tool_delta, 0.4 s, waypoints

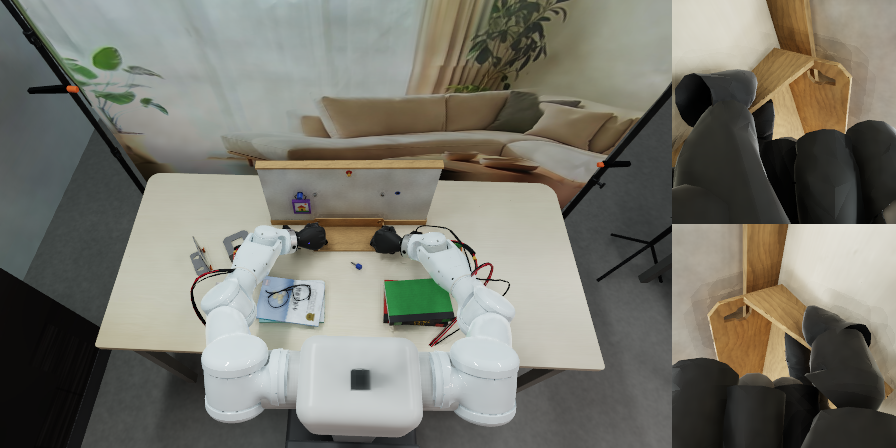R 140 1269 718, -4 91 42, 90 21 -37, 4, tips 2 -145 183, 1 -157 183, -20 -127 109, -5 -129 101, 11 -124 92. L -99 1265 722, 5 91 42, 91 -21 36, 3, tips -14 133 183, -20 146 178, -34 122 110, -15 126 104, -3 128 97. Camera 1277, -2 85 52, 100 2 0

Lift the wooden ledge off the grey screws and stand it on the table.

R499500502501500499496t499500500i500500500 L499499503500500500497t499500500i500500500
